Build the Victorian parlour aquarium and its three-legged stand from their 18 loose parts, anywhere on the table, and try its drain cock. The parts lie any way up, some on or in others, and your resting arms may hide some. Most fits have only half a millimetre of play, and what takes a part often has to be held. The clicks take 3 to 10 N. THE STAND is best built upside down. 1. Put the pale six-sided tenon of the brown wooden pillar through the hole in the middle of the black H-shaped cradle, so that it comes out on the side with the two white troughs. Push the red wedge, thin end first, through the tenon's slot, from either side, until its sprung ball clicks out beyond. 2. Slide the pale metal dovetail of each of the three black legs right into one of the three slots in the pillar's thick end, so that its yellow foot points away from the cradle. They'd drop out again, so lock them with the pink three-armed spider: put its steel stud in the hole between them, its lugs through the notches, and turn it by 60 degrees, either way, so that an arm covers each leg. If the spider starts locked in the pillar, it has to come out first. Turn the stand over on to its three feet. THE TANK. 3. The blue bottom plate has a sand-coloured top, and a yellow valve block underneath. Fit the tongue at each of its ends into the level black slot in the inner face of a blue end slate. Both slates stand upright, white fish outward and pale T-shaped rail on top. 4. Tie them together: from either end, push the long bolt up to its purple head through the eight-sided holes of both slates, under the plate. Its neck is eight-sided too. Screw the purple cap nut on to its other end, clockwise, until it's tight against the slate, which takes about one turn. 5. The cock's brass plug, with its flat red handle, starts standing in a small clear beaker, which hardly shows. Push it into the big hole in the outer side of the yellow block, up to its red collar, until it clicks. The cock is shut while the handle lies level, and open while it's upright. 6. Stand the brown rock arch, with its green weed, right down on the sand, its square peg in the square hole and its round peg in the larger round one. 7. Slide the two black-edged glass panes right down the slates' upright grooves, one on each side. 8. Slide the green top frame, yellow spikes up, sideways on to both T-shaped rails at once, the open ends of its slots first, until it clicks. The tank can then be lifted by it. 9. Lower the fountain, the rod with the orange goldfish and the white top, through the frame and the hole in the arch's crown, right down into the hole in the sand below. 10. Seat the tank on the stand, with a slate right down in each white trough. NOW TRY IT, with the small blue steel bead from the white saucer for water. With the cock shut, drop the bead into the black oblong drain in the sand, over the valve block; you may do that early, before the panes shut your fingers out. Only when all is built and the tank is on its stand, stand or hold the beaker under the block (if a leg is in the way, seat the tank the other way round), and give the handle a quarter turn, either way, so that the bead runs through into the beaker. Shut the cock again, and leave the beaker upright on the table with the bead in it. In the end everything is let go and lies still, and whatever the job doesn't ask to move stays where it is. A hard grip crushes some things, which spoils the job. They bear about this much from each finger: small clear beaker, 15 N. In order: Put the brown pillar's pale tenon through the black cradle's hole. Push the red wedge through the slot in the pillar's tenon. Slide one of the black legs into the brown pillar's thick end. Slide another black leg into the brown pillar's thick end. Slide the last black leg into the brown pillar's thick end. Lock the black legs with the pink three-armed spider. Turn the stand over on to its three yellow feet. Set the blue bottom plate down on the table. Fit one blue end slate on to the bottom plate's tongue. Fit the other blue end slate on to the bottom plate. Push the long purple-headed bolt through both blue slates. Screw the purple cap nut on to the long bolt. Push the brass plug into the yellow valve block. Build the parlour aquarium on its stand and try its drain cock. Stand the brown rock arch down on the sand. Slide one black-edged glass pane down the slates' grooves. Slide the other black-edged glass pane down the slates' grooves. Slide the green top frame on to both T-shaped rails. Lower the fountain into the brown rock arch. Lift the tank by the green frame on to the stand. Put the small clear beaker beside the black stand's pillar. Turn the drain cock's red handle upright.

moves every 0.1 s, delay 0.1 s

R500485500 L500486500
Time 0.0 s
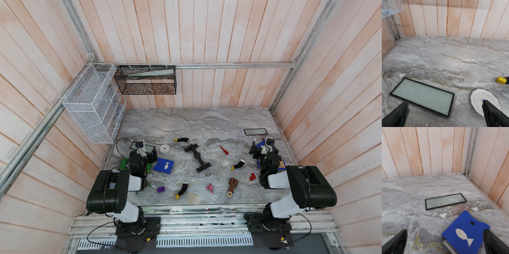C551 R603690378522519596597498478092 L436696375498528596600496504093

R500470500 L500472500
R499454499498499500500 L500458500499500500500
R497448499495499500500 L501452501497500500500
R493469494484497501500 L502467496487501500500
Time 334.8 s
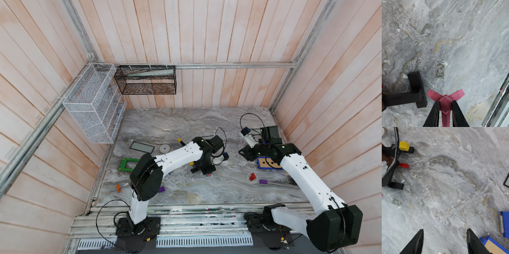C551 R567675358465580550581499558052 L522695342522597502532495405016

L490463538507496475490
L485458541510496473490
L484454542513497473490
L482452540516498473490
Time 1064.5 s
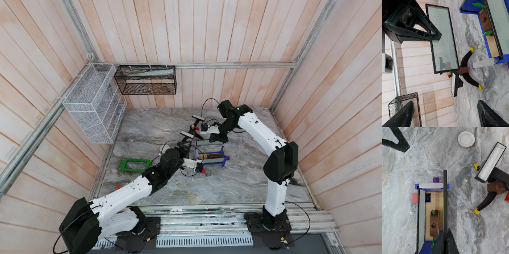C551 R526673370448586498492498600004 L499667356547536580484593467080

R505508503499501497496 L499504498
R505508503499501497496 L500503499
R505508502498501497496
R505508503498501497496
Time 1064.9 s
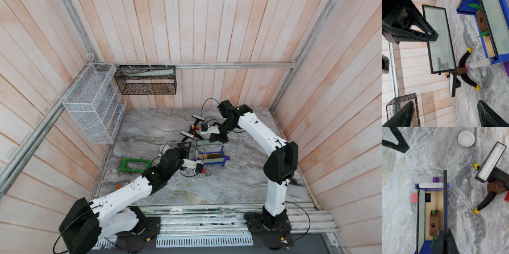C551 R526673370449586498492498600004 L498668355548537580484593466080

R504508502498501497496
R504508502498501497496
R504508502498501497496
R504508502498501497496
R504508502498501497496
R504508502498501497496
R503507502499501497496
R502504502
hold
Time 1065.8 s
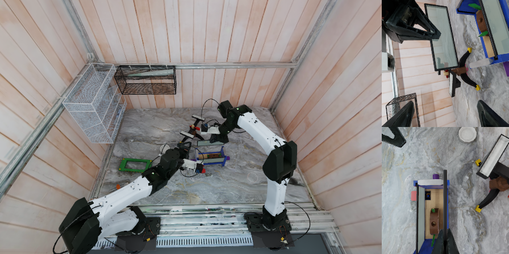C551 R527676371451587497493500600004 L498669355548537580484593466080

hold
hold
hold
R498502501500499500496
R497506500
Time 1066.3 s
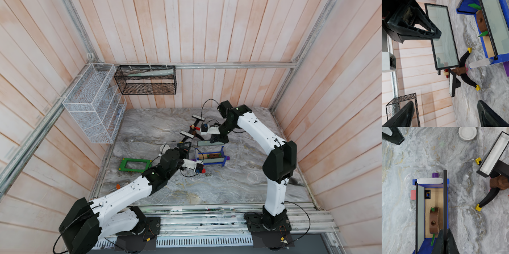C551 R527676371451587497493499600004 L498669355548537580484593466080

R497508500
R498510500499498500496
R498512499
R498514499
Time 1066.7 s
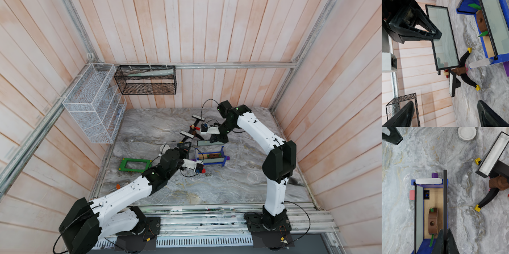C551 R527677371451587497492500600004 L498669355548537580484593466080

R498514498
R498514499
R498514499
R498513499
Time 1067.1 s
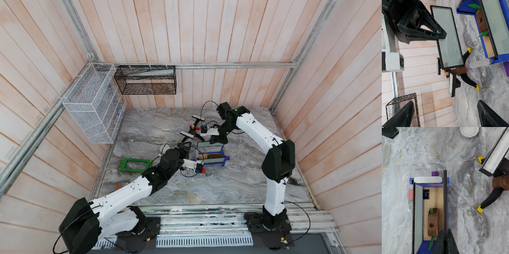C551 R527679371452588496492500600004 L498669355548537580484593466080

R498511499
R498508499
R498505499
R498505499
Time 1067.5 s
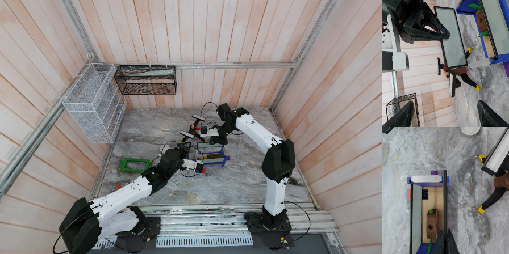C551 R527681371452588496492500600004 L498669355548537580484593466080

R499505498
R499505498
R499505498
R499505498
R499505497
R499505498
R499504498
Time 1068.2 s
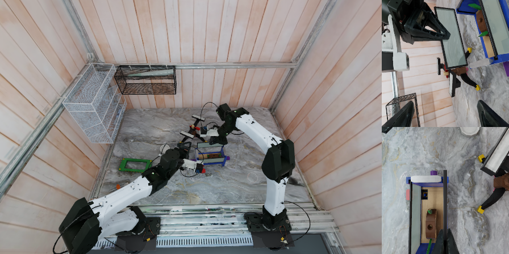C551 R527681371452588496491500600004 L498669355548537580484593466080

R499503498
R499503498
R499503498
R499503498
R499502498
R499502498
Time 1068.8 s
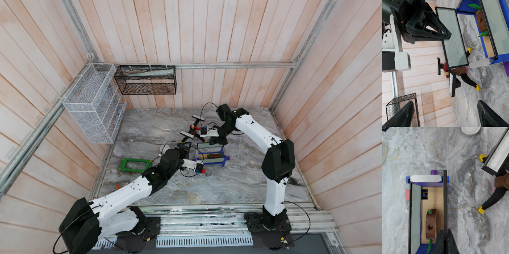C551 R527682371452588496491500600004 L498669355548537580484593466080

R498500499
R498500499
R498500499
R498500499
R498500499
R498500499
R498500499
R499500498
R499500498
R499500498
R499499499
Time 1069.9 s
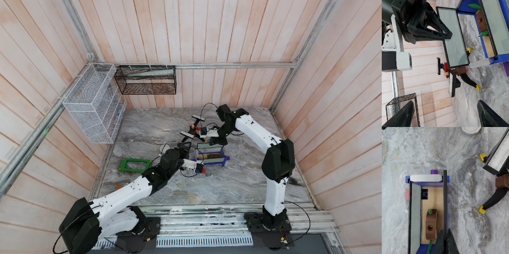C551 R527683371452588495491500600004 L498669355548537580484593466080

R499499499
R499499499
R499499499
R499499499
R499499499
R499499499
R499499499
R499499499
hold
hold
hold
hold
hold
R499499499
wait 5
R500500499
hold
hold
R499498500
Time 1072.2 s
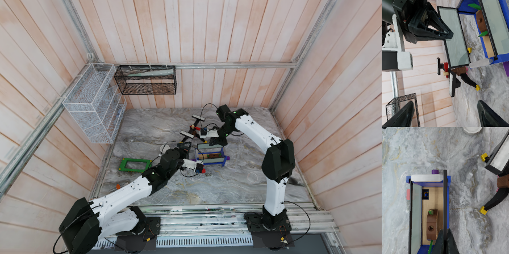C551 R527683371452587495491501600004 L498669355548537580484593466080

R499497500
R499497500
R499497500
R499497500
R499497500
R499497500
R499497500
R499497500
R499497500
R499497500
R499498500
R500497500
R500498501
R500498501
R500498501
R500498501
R500498501
R500498501
R500498501
R500500501
R500501501
R500503500
R501505500
R501507499
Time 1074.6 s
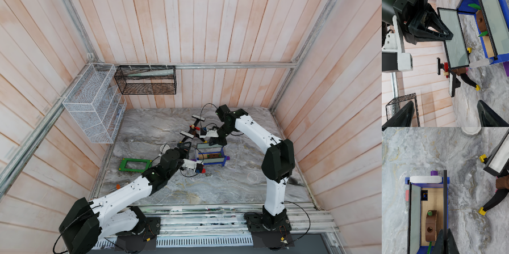C551 R526683371451587495491500600004 L498669355548537580484593466080

R501508498500500500496
R501508499
R501509499
R500507500
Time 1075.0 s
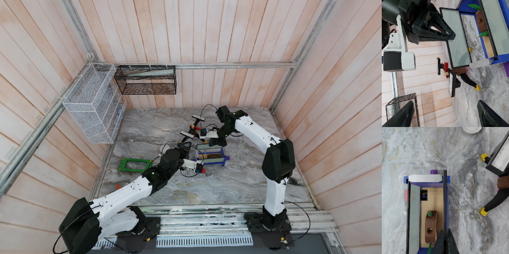C551 R526685371451587495491500600004 L498669355548537580484593466080

R501504500
R501502500
R501502499
R501502499
R501502499
R501502500
R501502500
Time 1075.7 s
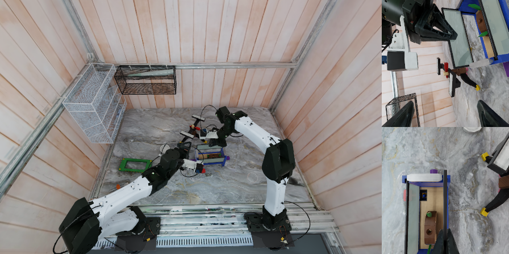C551 R526686371451587495491500600004 L498669355548537580484593466080

hold
hold
hold
hold
hold
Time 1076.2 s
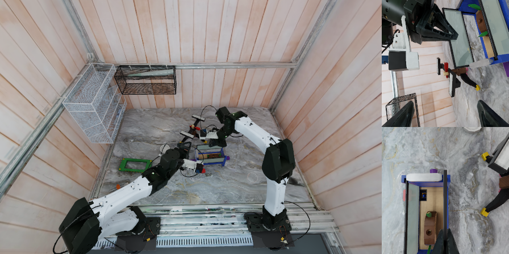C551 R526686371451587495491500600004 L498669355548537580484593466080

hold
hold
R500504500501500500509
R500508500
R500511500
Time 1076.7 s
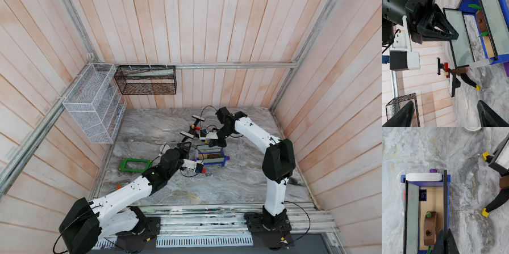C551 R526687371451587496491500600004 L498669355548537580484593466080

R500510500
R500508500
R500508500
R500509501
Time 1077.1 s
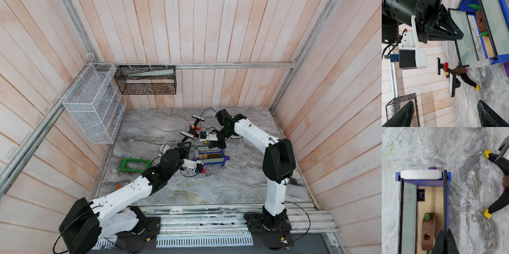C551 R526690371451587496491499600004 L498669355548537580484593466080

R500509501
R500506501
R499504500
R500503500
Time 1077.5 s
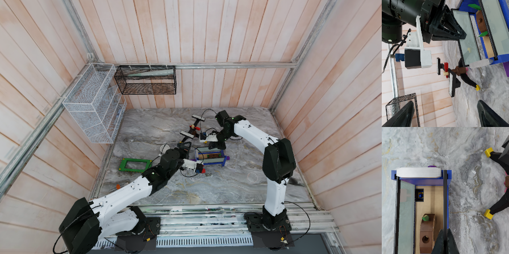C551 R526692371451587496491499600004 L498669355548537580484593466080

R500503500
R499503500
R500502500
R500502501
hold
R500502501
R500502500
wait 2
R500502501
R500502501
R500505501
R500509500
R500512500
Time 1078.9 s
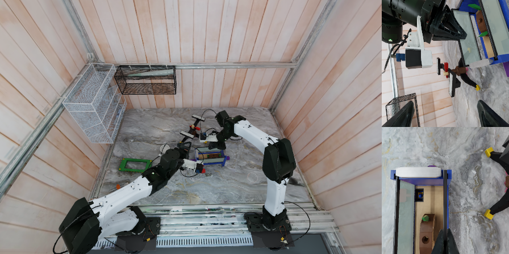C551 R526692371451587497491499600004 L498669355548537580484593466080

R500513501
R500511500
R500511500
R500512500
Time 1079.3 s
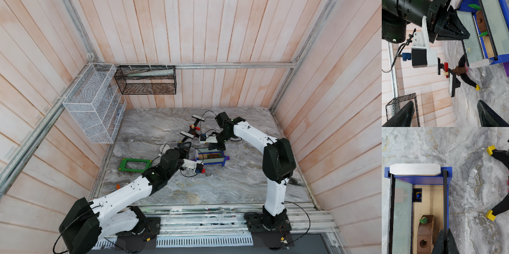C551 R526695371451587497491498600004 L498669355548537580484593466080

R500512500
R500510500
R500509500
R500508500
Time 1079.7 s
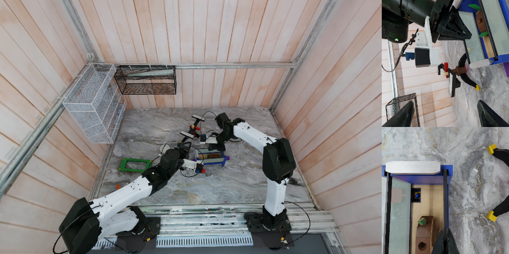C551 R526696371450587497491498600004 L498669355548537580484593466080

R500508500
R500508500
R500508500
R500508500
R500507500
R500507500
R500506500
R500506500
R500506500
R500506500
R500506500
R500506500
R500506500
R500505500
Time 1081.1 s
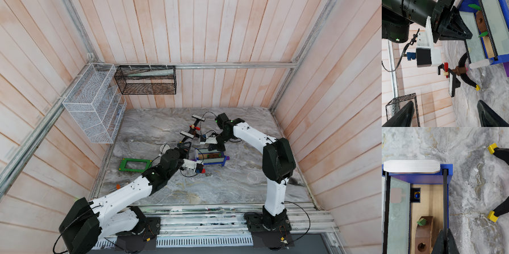C551 R526697371451587497491499600004 L498669355548537580484593466080

hold
hold
R500501500499500499516
R501501500499500499516
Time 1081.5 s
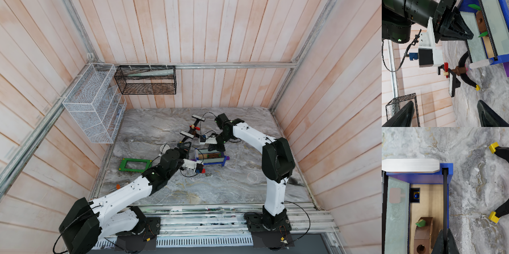C551 R526698371451587496491499600010 L498669355548537580484593466080

R501500500499500499509
R501495500
R501493500
R501493500
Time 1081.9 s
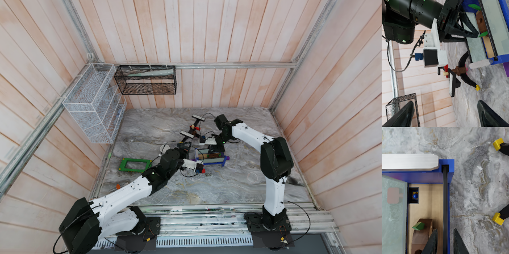C551 R526700371451587495491501600019 L498669355548537580484593466080

R501493500
R501493501
R501493500
R501493500
R501493500
R501493500
R501493500
R501493501
R501493501
R500493501
R501494501
R501495501
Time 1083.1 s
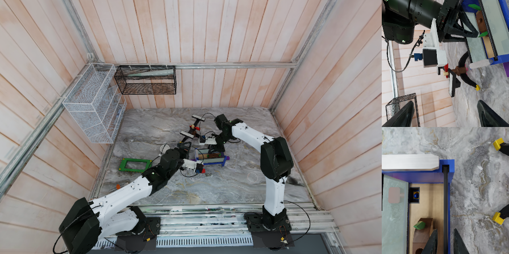C551 R526699370452587494491501600019 L498669355548537580484593466080

R500494501
R500494501
R500494501
R500494501
R500494501
R500494501
R500494502
R500495502
R500496501
R500497500
R500497500
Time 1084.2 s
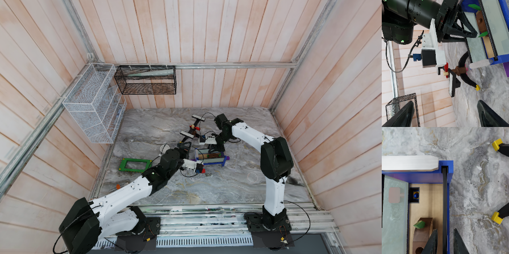C551 R526698371452587495491500600019 L498669355548537580484593466080

R500497500
R500497500
R500497500
R500497500
R501497500
R500497500
R500497500
R500498500
R500498500
hold
R501498500
R500498500
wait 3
R503494500 L485506500496497505500
R505489500 L471512501492493511500
R505490501 L473510500493494511500
R507485502 L467509500491493513500
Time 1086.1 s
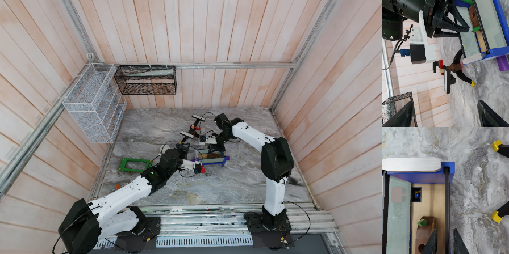C551 R526696370452587495491500600019 L494673355542545579479589460080

R509483501 L464508501490492514500
R509487501 L468506501492493512500
R512485502 L465509499490493513500
R513484502 L461512498488493514500
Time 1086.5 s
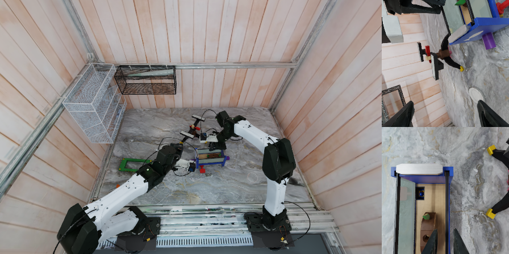C551 R527692370452587496491500600019 L485676356531556576473582450080

R511487502 L467508499490494512500
R511485501 L465509498488494511505
R512483500 L463514496485494512505
R511486500 L467512497486495511500
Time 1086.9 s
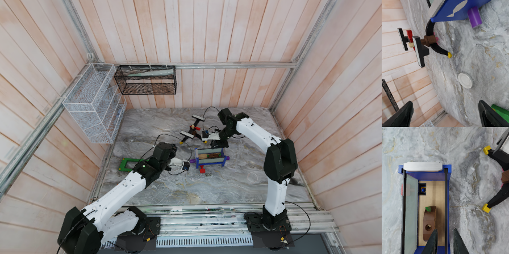C551 R529688371452588496491500600019 L475678357520565573471575441083

R510484501500500501515 L466515496484496510500
R509483499499500501515 L465517494482496510500
R507485500499499501508 L468514494484497508500
R510485499498498504519 L468515493483497507500
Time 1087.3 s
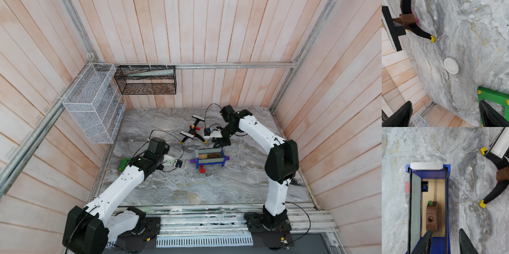C551 R531682371452588497491499600034 L462683358506578563471561427084

R514486497496497506519 L466516492481497507500
R513490495495497507510 L470514493483497506500
R517490493493496512500 L469515492481498505500
R520492491492495517500 L467516490479498503500
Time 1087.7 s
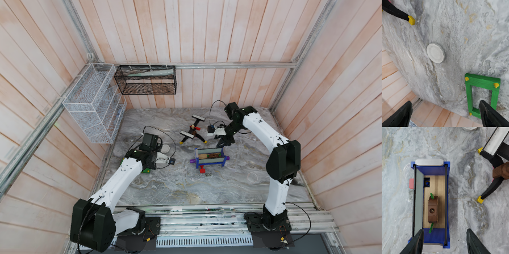C551 R536679372449586494490501599052 L452687358499586551473549417084

R518493491492495516500 L470513491481498503500
R520496489493495519500 L469515489480498502506
R518498485492494521500 L468516487479498500506
R515499485493495520500 L473513488481498499500
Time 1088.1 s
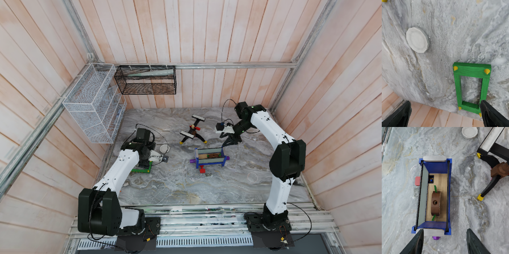C551 R543677371437577489487504599052 L441691359494593536479534408090

R517499488495498522500 L470514488480497498500
R516500487496499524500 L470515486478498497500
R513500488497500522500 L476513487480499496500
R515501491499502523506 L473514485480498495500
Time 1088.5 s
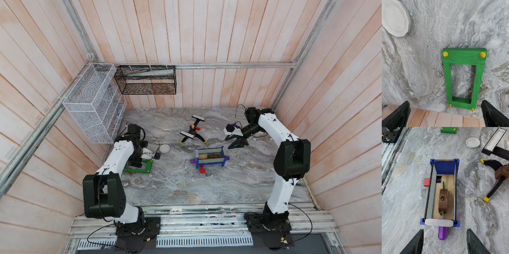C551 R551679368425565486486505599052 L429695360493598520487519403090

R517502491501504526506 L475513483479498494500
R516514492501505525521 L479514484481499493500
R513522496502505522518 L485514484484500494500
R507523499503504518510 L495512482486502494500
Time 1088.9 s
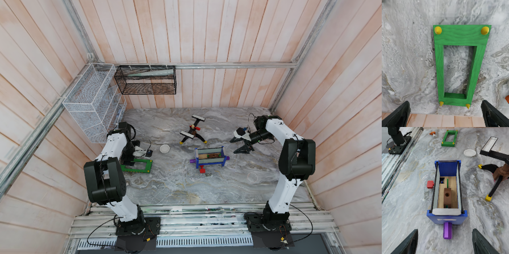C551 R557683365414551490490503599075 L419700360496600508493508401090

R501523501503502513517 L501510484489502495500
R500524503500502510517 L503509486491502496500
R499525503498502508509 L504508486492502496500
R500524502496502507500 L505508486493502496500
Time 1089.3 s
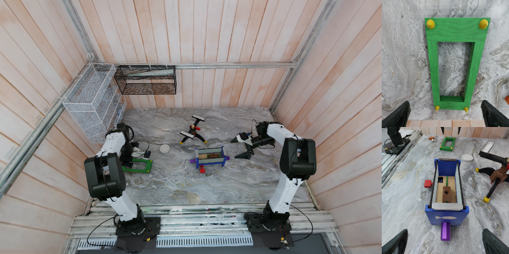C551 R557688366411546493490495599091 L419702359497600505492504400090

R500522500495502506500 L505509485493502496500
R500519499494502506500 L505510485493502497500
R500519498494502505500 L504511484492501497500
R501519498493503505500 L504511484492501497500
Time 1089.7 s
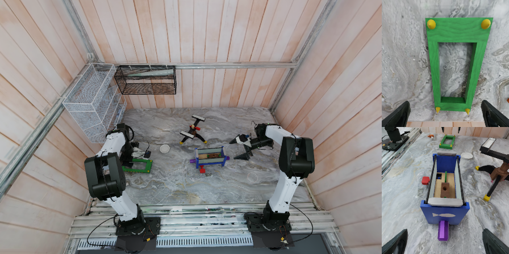C551 R557691366411545493489494599091 L419703360497600505492505400090

R500520497493503505500 L504511484492501497500
R500517497493503505500 L504511483491501497500
R500514497492502506500 L505509483491501496500
R500512497492502506500 L505508483492501497500
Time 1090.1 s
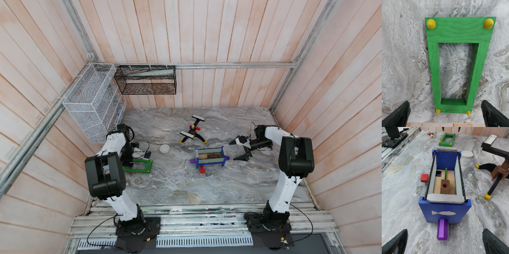C551 R557693366411545494489492599091 L419704360497600505492505400090

R500511497492502506500 L505507483492501497500
R501508497492503505500 L504506483492501497500
R501507497492503505500 L505506482492501497500
R501507497492503505500 L505506483492501497500
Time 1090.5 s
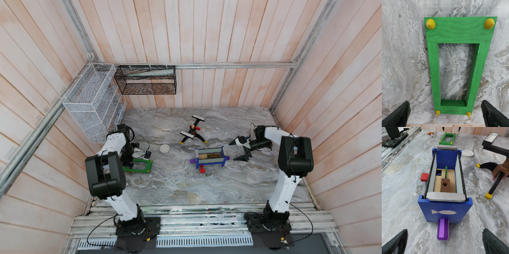C551 R557694366411545493489493599091 L419704360497600505492505400090

R501507497493503505500 L505506483492501497500
R501507497493503505500 L504505483492501497500
R500507497493503505500 L504505482492501497500
R500507497492503505500 L505505483492501497500
R501507497492503505500 L505505483492501497500
R501507496492503505500 L505505483492501497500
R501507496492503505500 L504505482492501497500
R501507496492503505500 L505505482492501497500
R500507496492502505500 L504505484493501497500
R500507496492502505500 L504505484493501497500
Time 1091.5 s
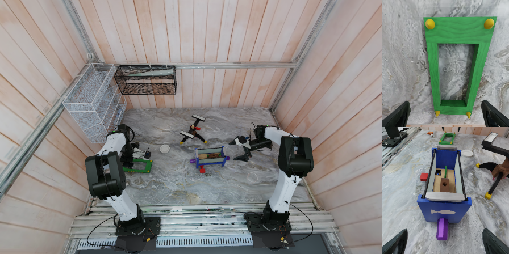C551 R557694366411545494489493599091 L419704360497600505492505400090

R500507496492502505500 L504505485493501497500
R500506496493502504500 L504504485493501497500
R501505496493502504500 L504504485493501497500
R501505496493502504500 L504504485493501497500
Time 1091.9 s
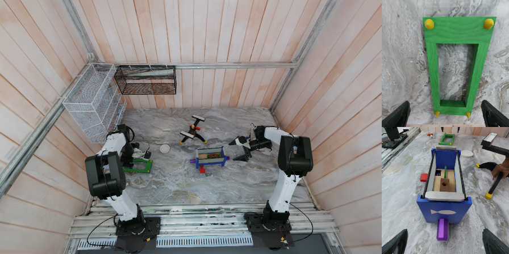C551 R557695366411544494490494599091 L419704359497600505492504400090

R501505496493502504500 L504504485493501497500
R500505496493502504500 L504504485493501497500
R500506496493502504500 L504504487494501497500
R500505496494502504500 L503503491495501498500
R500506496494502504500 L502502494497501499500
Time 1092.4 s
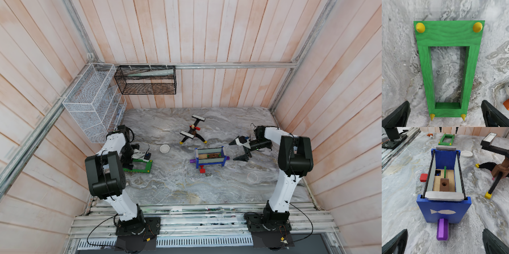C551 R557694366410544494490494599091 L419705357499600501492501400090

R500506496494502504500 L501501497
R500506496494502504500 L501501498
R500505497494502504500 L501501498
R500505497494502503500
R501505497494501503500 L501507499
R501506497494501503500 L501514499
